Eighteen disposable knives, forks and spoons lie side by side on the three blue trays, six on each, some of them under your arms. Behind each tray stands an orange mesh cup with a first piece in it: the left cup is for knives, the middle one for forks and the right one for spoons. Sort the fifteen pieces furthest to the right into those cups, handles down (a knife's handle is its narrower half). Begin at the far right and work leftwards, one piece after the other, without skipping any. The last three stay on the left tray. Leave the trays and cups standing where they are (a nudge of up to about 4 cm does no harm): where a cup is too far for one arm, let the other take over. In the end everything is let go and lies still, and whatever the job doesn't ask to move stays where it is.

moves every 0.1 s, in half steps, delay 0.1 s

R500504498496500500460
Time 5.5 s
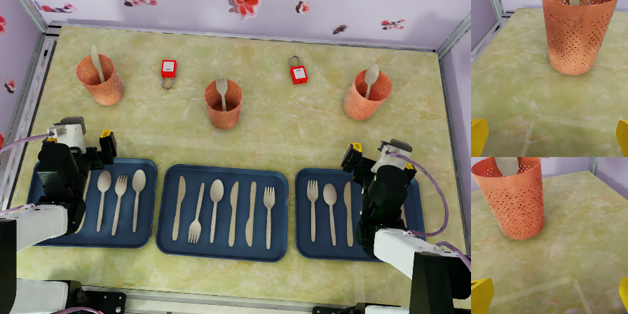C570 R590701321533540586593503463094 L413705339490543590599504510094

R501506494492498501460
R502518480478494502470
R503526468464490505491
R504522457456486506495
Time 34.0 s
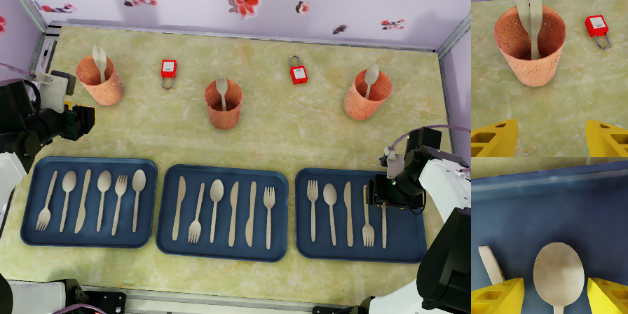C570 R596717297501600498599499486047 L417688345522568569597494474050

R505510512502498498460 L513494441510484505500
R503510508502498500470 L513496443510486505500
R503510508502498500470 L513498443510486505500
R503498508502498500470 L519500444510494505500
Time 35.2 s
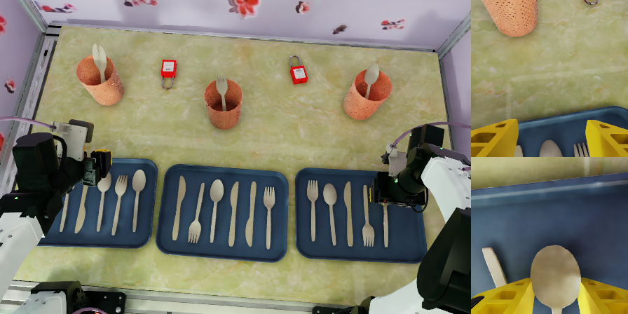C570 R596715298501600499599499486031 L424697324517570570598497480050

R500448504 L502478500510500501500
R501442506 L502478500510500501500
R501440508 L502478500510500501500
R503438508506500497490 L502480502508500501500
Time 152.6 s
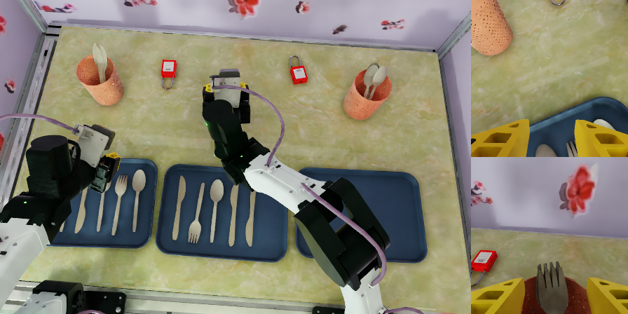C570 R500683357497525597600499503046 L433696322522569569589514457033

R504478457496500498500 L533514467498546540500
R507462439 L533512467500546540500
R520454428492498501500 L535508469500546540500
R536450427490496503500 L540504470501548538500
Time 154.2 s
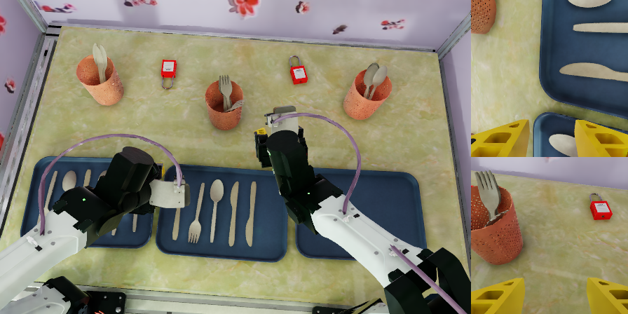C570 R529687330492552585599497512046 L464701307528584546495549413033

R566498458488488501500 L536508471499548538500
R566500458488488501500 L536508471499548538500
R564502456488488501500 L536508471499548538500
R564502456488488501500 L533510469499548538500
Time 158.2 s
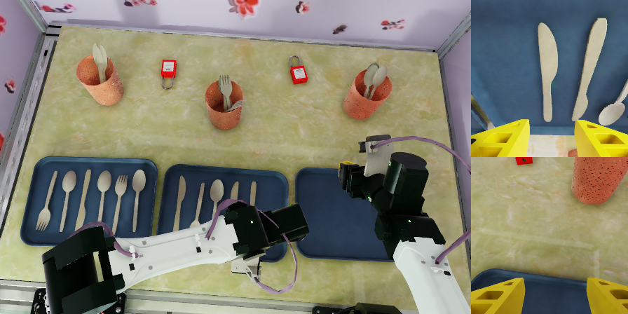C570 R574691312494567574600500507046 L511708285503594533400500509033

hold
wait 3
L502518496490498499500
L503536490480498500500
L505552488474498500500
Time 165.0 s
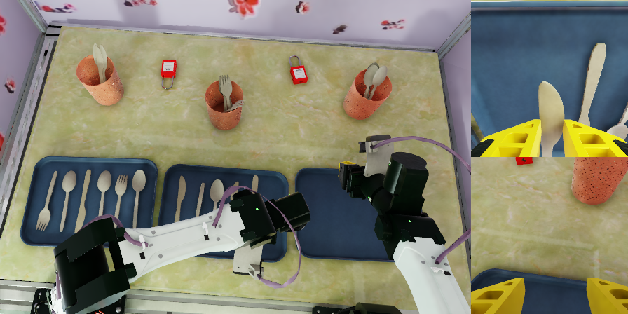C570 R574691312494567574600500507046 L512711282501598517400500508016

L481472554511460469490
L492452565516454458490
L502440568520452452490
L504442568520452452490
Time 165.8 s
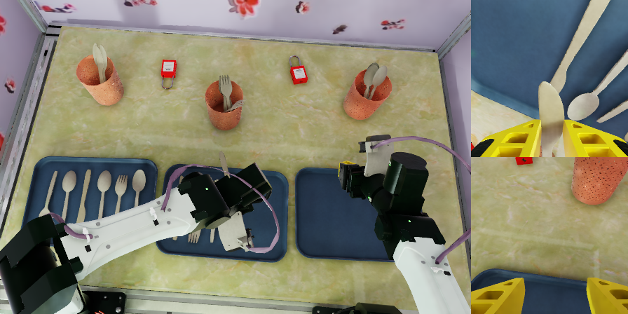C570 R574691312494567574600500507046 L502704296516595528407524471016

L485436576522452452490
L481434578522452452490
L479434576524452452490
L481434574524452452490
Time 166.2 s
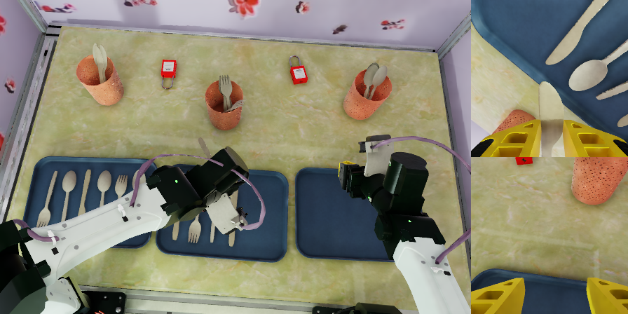C570 R574691312494567574600500507046 L496698305524589538421540454016

L479432574524452452490
L479430578526452450490
L475428579526452450490
L473426579528452449490
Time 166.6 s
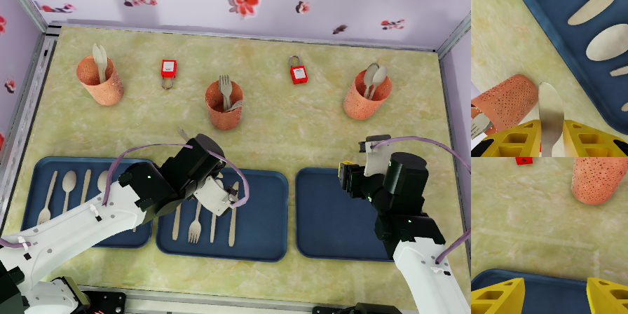C570 R574691312494567574600500507046 L489693314527583549440554441016

L473424579528452449490
L471422577529452447490
L469422577529452447490
L467420577529450447490
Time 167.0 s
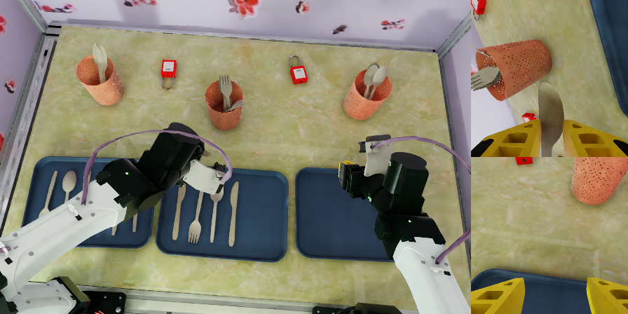C570 R574691312494567574600500507046 L481688323528575560463566435016

L467416577531450447490
L465414577533452447490
L460414574533452447490
L456414574533452447490
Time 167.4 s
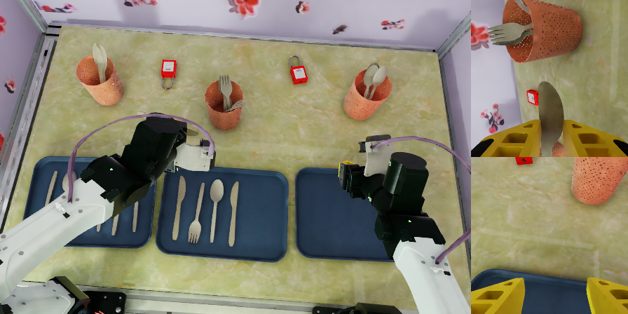C570 R574691312494567574600500507046 L475684331525567570486574434016

L456412574535450445490
L454410572537450444490
L452410571537452446490
L450412571537452446490
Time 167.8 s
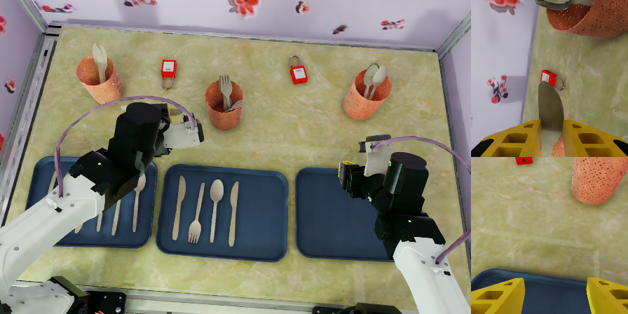C570 R574691312494567574600500507046 L466678340518557580517579440016

L448414569537452446490
L448416569537452446490
L448420569537452446490
L448424571538452448490
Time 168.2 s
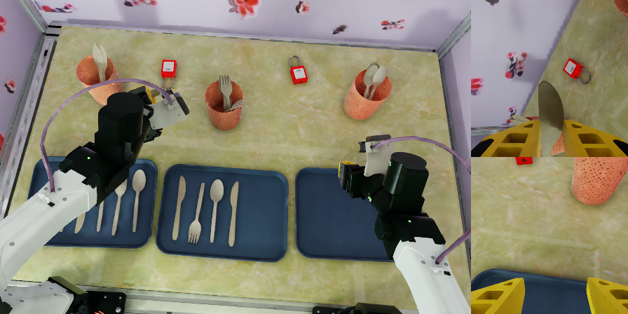C570 R574691312494567574600500507046 L457672348509547588543578454016

L449424575540452448490
L449418577542450448490
L449408577545450446490
L447402575547450446490
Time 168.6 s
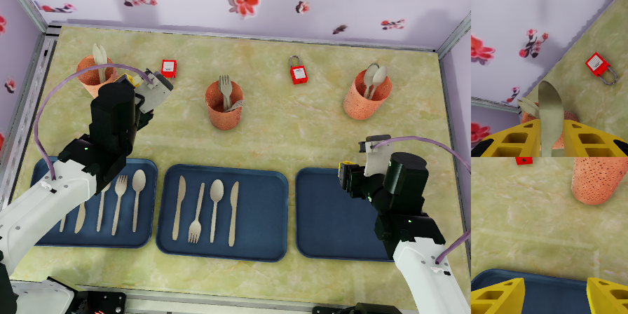C570 R574691312494567574600500507046 L448671355496542591563572470016

L444406571547452448490
L444412569545452448490
L442418569546452450490
L442422571546454452490
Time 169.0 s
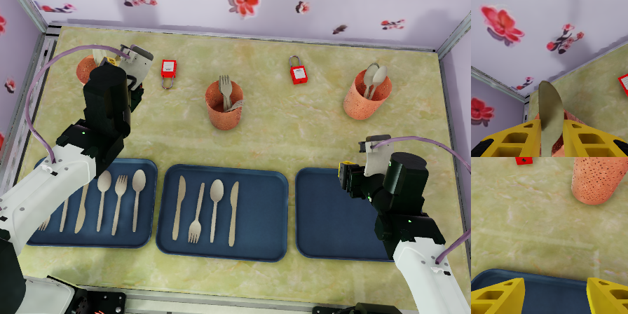C570 R574691312494567574600500507046 L439666363482534592579561493016

L443428563548454452490
L447432553548456450490
L450438551550458449490
L451440553551458447490
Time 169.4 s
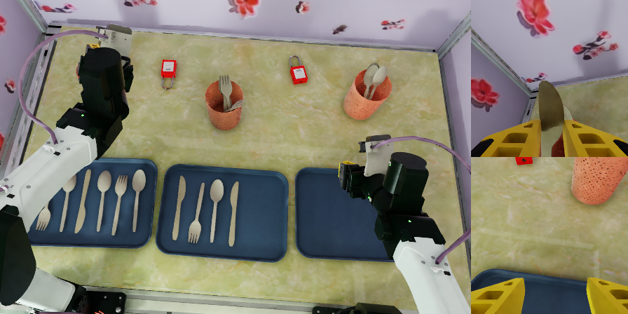C570 R574691312494567574600500507046 L431663370469529590587546515016

L453464554546460452490
L454486550540464456490
L459510538535468461490
L464522527531472463490
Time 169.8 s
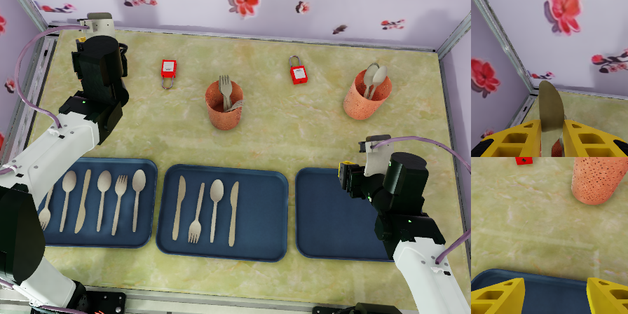C570 R574691312494567574600500507046 L424665376459528587590529533016

L470526519527474465490
L475530514525476468490
L481516512524480476490
L483524508520482480490
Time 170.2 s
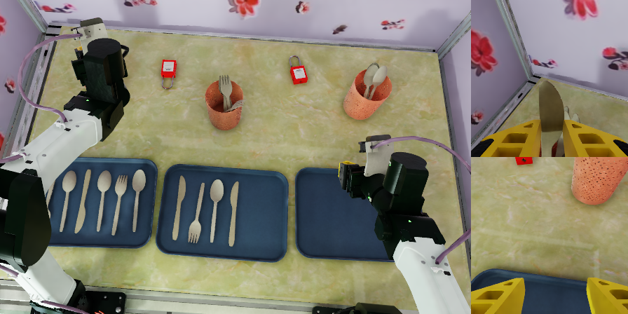C570 R574691312494567574600500507046 L421673377454531583589517543016

L482526506516484482490
L480532504515484485490
L482524506513486487490
L484522505511488491490
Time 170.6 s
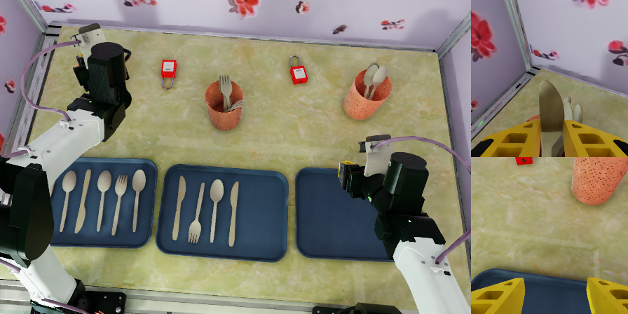C570 R574691312494567574600500507046 L420679377453534581588511547016

L484516505511490493490
L484518505510490495490
L484520505508490497490
L486518505508490497490
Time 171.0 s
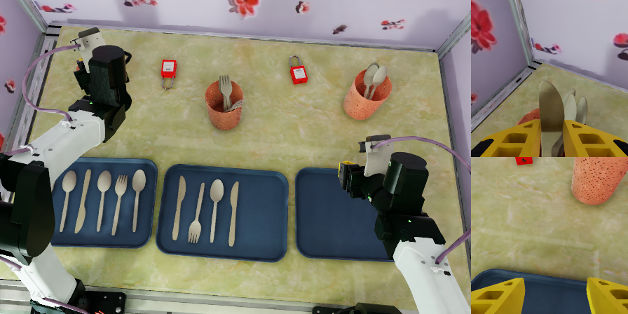C570 R574691312494567574600500507046 L419682376452535580587510548016

L488516505510492497490
L488514503510492497490
L486512505510492497490
L489504507512492497490
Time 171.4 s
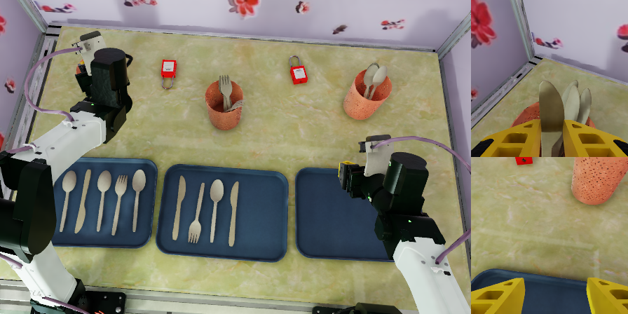C570 R574691312494567574600500507046 L418685376452537579587512548016

L489500509514492497490
L491498509514492497490
L491498509514492497490
L491498509514492497490
L491496509512492497490
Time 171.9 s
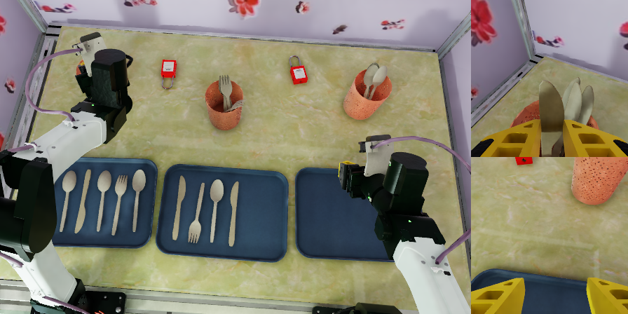C570 R574691312494567574600500507046 L418686376451537579587512549016

L493490507512494497490
L497486506512496497490
L501486506508498499490
L500492504
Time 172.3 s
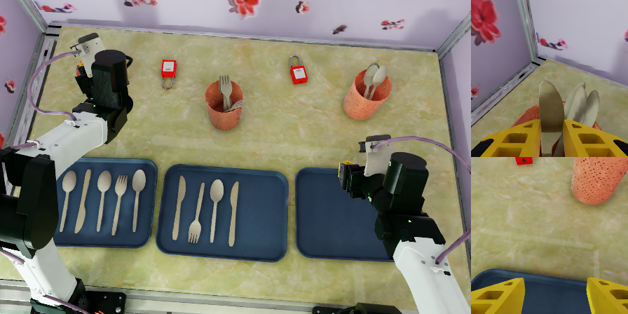C570 R574691312494567574600500507046 L417685376449534579585509552016

hold
hold
hold
L502500502500502500523
L502500500500502500523
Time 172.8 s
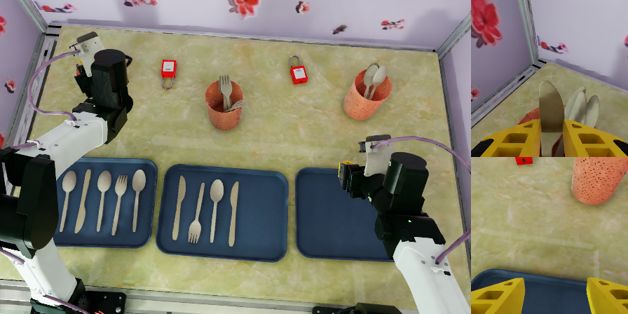C570 R574691312494567574600500507046 L416685377448533579585508552017

L502500500498502500519
hold
L504502500
L504502500
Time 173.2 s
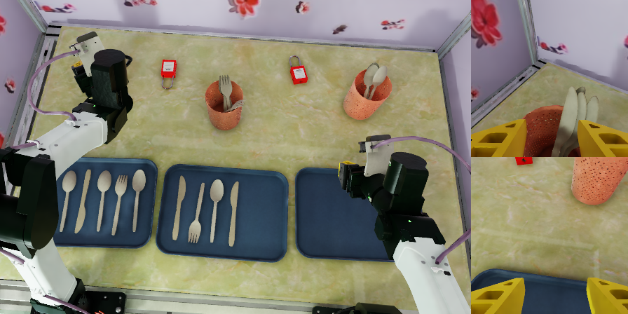C570 R574691312494567574600500507046 L416685377448533579585508552037

L506498495
L507496491
L517484470496500500500
L526472451494498501500
L534472431486500499500
L545466422484502497500
L551472419479504494495
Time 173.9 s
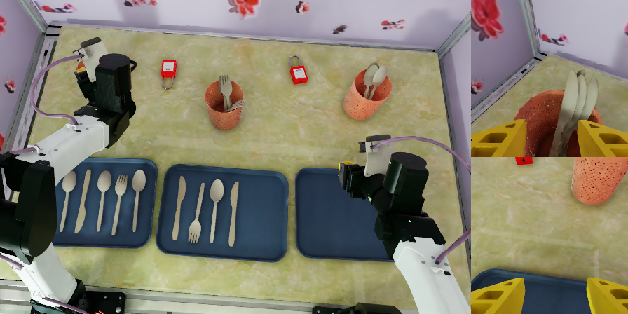C570 R574691312494567574600500507046 L419685372449537578585511551037

L549492417475504494495
L542516414467504493500
L538526412463504493500
L542524414463506491500
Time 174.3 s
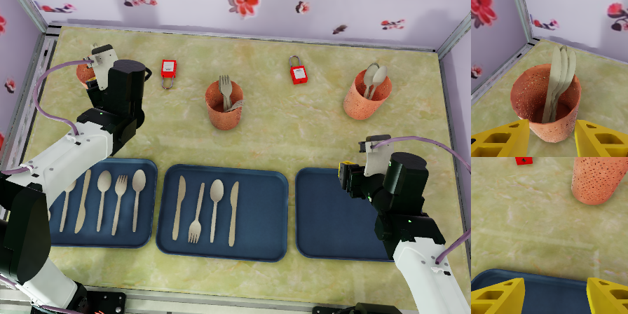C570 R574691312494567574600500507046 L428685363453546575587513547033

L551516417465510489500
L561508420469512487500
L565498424471514487500
L566492430472514484500
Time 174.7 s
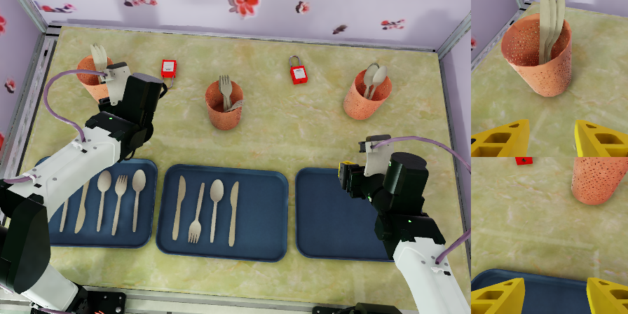C570 R574691312494567574600500507046 L435692352458561567590518540033

L566486434474512484500
L566484434474512484500
L568484432474512484500
L566488432472512484500
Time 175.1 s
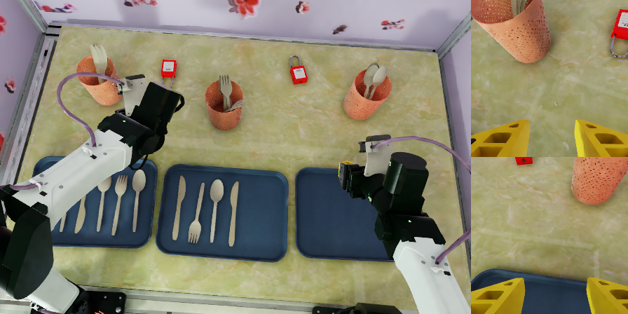C570 R574691312494567574600500507046 L445695344466571561593518531033

L564490430470510485500
L564494430471510487500
L564500430469510487500
L564508428465512489500
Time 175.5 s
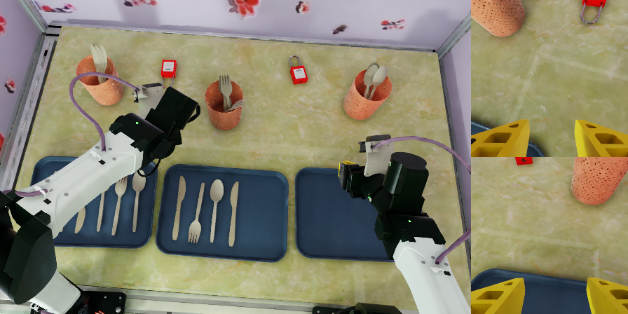C570 R574691312494567574600500507046 L456695337476580555596513523033

L562514426463512491500
L562522426461512493500
L561524422461512493500
L559522422461510493500
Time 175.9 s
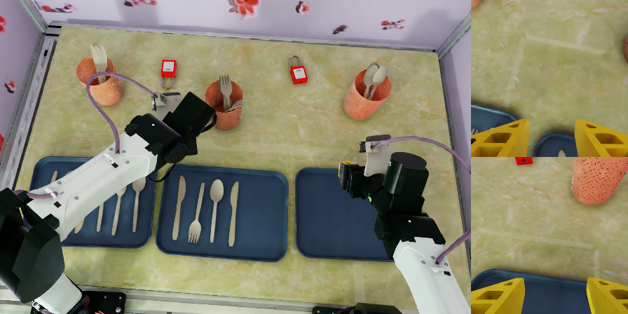C570 R574691312494567574600500507046 L467697329484588546598510515033

L559518422461510493500
L559516422459510494500
L559516420459512496500
L557516419459512496500
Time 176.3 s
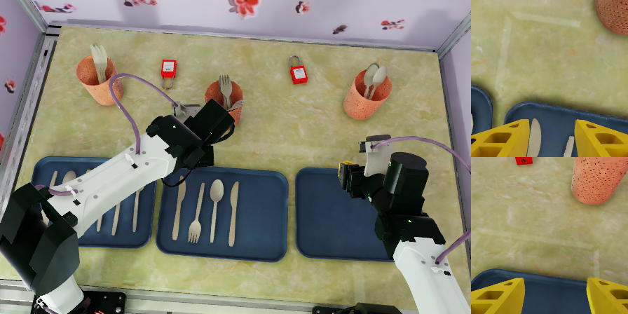C570 R574691312494567574600500507046 L478701322492594534600506508033

L555516417459512496500
L553516417459510496500
L553514417458510498500
L549512415458510498500
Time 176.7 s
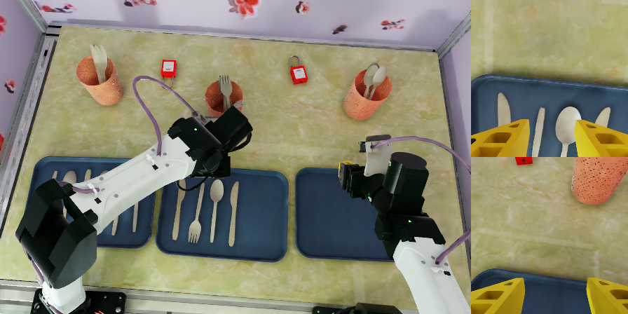C570 R574691312494567574600500507046 L488705314498598520600502501033

L541510416460508498500
L525506421462506499500
L522504436470506503500
L522502452478506504500
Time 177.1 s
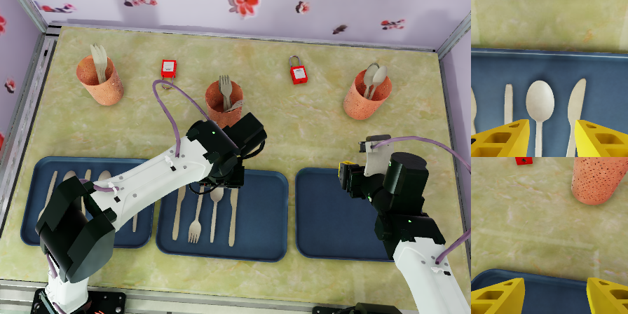C570 R574691312494567574600500507046 L496707306503600507600497496033

L520502458484506505500
L515500461487506507500
L509500465487504507500
L509498467489504507500
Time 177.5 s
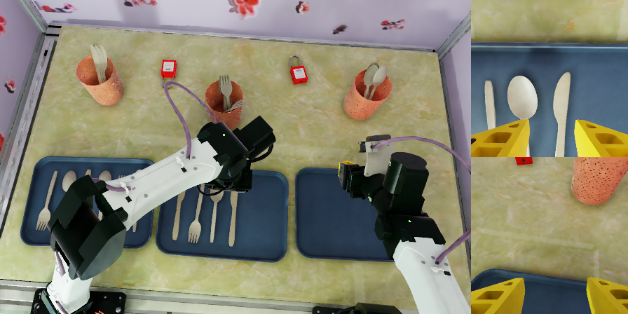C570 R574691312494567574600500507046 L500709305504600505600496493033

L505498467489504507500
L505498467489504509500
L505498467489504507500
L499498468489502509500
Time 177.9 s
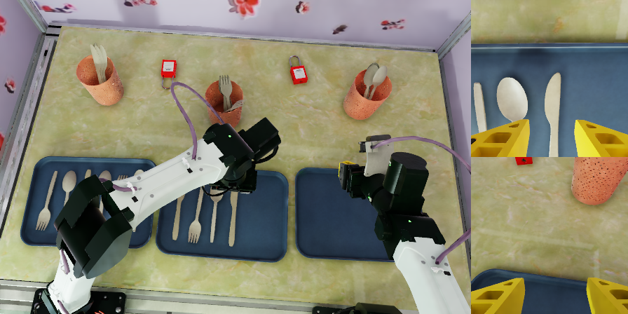C570 R574691312494567574600500507046 L503710305504600505600496492033

L493496468487502509500
L493496468489502509500
L493494468489502507500
L491494469489502507500
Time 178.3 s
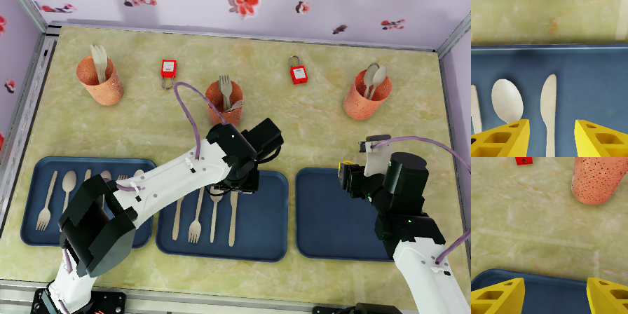C570 R574691312494567574600500507046 L503710304504600505600496491033

L491494471489500507500
L490496479491500507500
L489500485493500507500
L489502491496500504500
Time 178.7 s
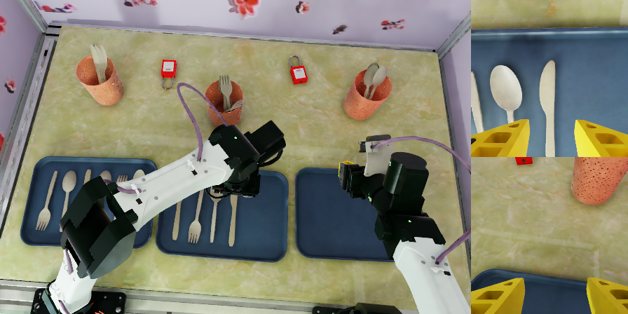C570 R574691312494567574600500507046 L503709301503600501600498491033

L494502497
hold
hold
hold
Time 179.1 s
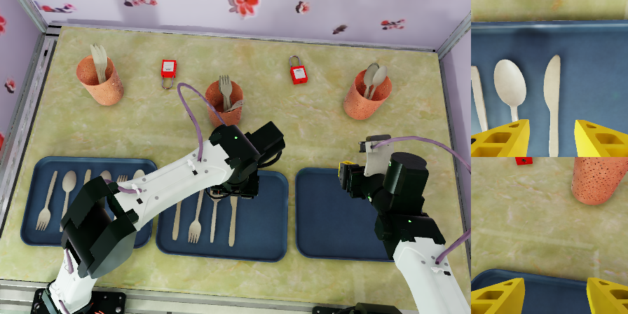C570 R574691312494567574600500507046 L502709300501600499600499491033

L498520500
L498538500
L498560500
L504574504
L511568509
L515556513505498493500
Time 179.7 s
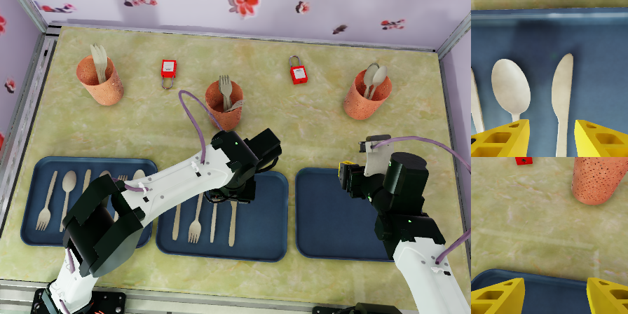C570 R574691312494567574600500507046 L500716299498600497600502491033

L515536513505498493500
L515526513505500493500
L511524509505500493500
L509524507504500496500
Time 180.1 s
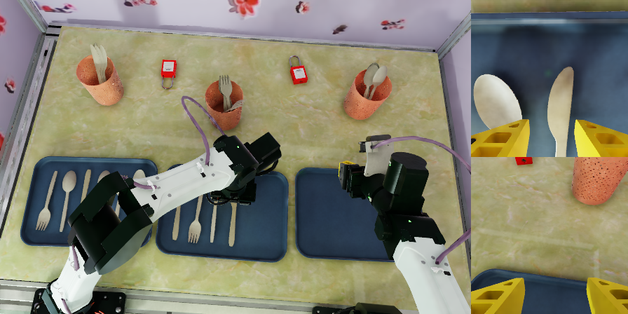C570 R574691312494567574600500507046 L501721299499600498600501491033

L507524505
L507522507
L507520507504500496500
L507518505
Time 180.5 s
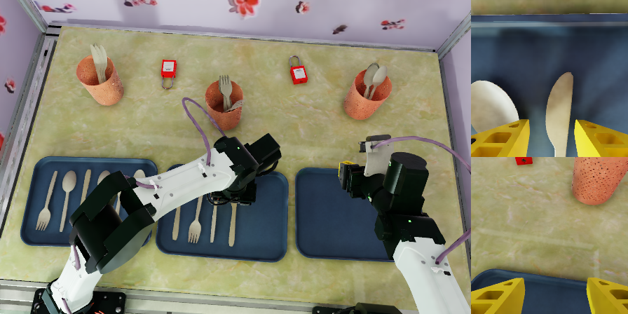C570 R574691312494567574600500507046 L501722300499600498600501491033

L505516506
L505516506
L505516506
L504516504
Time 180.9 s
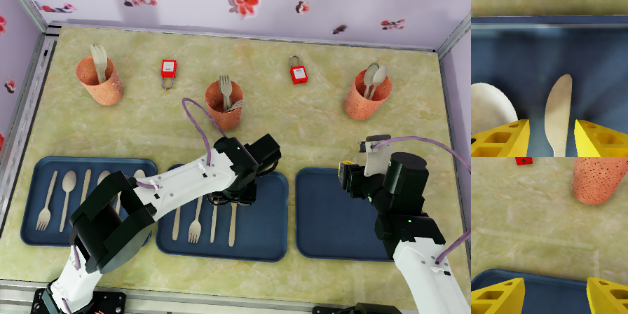C570 R574691312494567574600500507046 L501722300499600498600500491033

L504512504
L502510502
L500510502502500498467
L500510502502500498467
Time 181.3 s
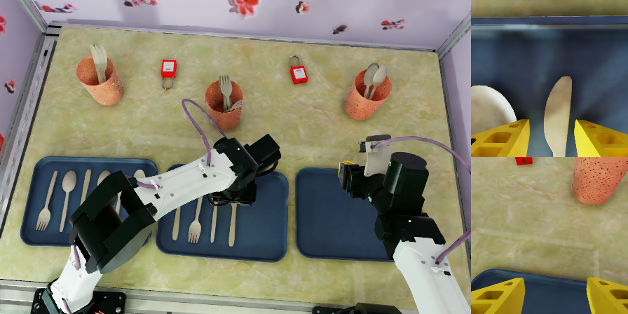C570 R574691312494567574600500507046 L502723300500600498600500491025

L498504500500500500485
L496506500500500500485
L496492500500500500485
L496478500
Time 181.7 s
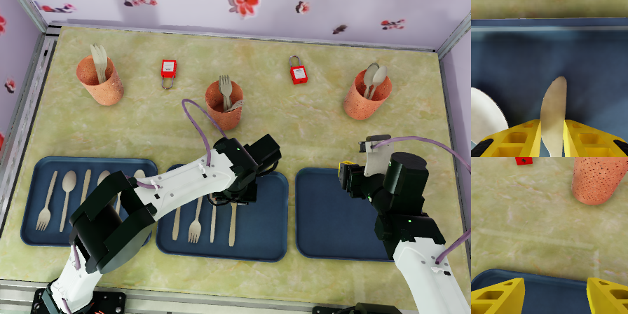C570 R574691312494567574600500507046 L502723300501600499600499491016

L498456500
L498436502
L498422502
L500410502
L498422502
L496434498
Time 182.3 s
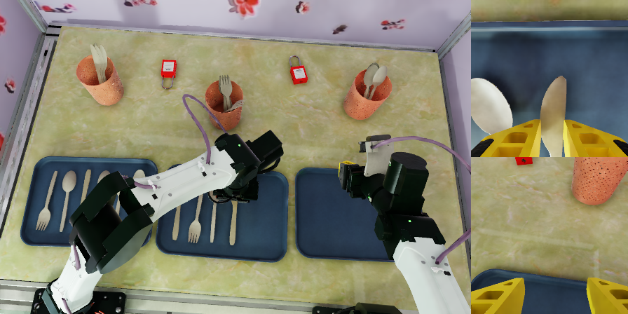C570 R574691312494567574600500507046 L503719300500600498600500491016

L496442498
L498444500
L500444502504500496490
L502444504506500495490
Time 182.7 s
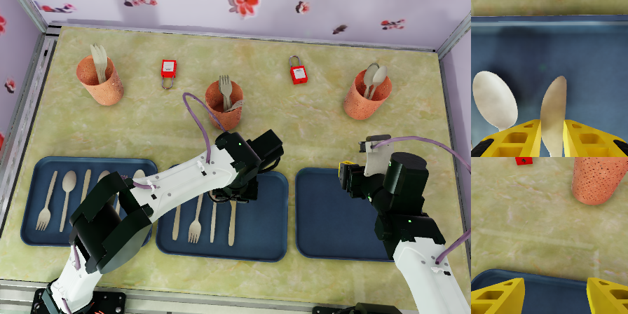C570 R574691312494567574600500507046 L502718300498600497600501491016

L502448504505500493490
L500462502504500496490
L498484500
hold
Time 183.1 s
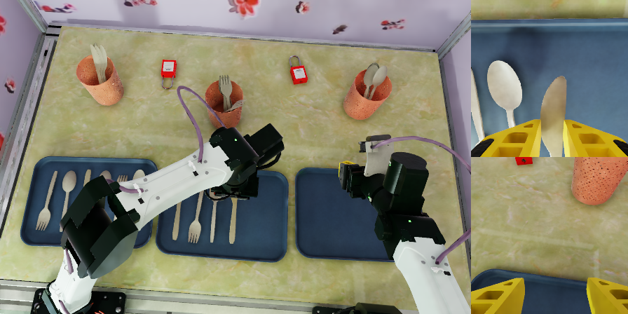C570 R574691312494567574600500507046 L502710300502600499600498491016

L498510500
L498510500
L500510502
L500510502
L500510502
L500510502
L500510502
L500510502
L500510502
L491502513504500502490
L484496524508502501490
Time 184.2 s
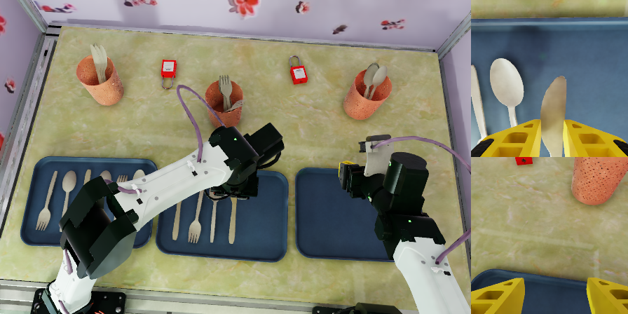C570 R574691312495567574600500507046 L502710300501600499600499491016

L472484543514502499490
L461474558520504498490
L450462571524504498490
L449450575530506495490
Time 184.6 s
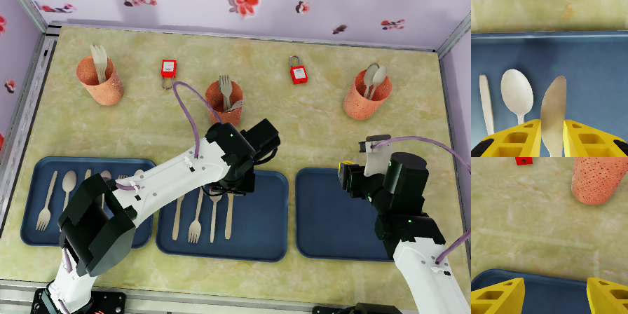C570 R574691312495567574600500507046 L499710304500600501600500491016

L452438575534510493490
L456434574535510493490
L456438574534510493490
L454442574534508493490
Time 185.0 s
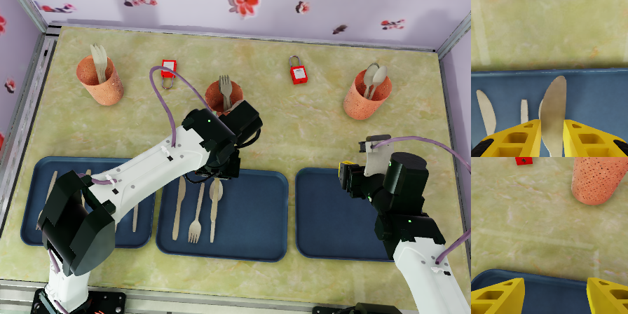C570 R574691312495567574600500507046 L492705313501599511599501489016

L452442573534506493490
L452438573534506493490
L454434572535506493490
L454434574535504493490
